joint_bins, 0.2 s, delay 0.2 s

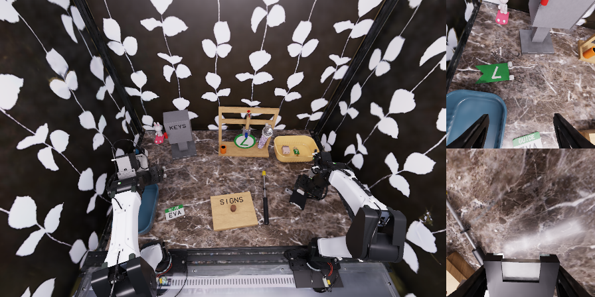R joints -6 79 56 -58 -11 24, 255 -299 101, 16 18 -97, -48 -84 -23, 69. L joints 18 59 54 -42 13 1, 297 356 205, 69 -2 -72, 13 -98 16, 75. Camera -131 74 873, 64 -2 -77, -1 -100 1

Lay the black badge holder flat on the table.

146 124 119 204 111 181 154 123 131 125 132 161 98 255
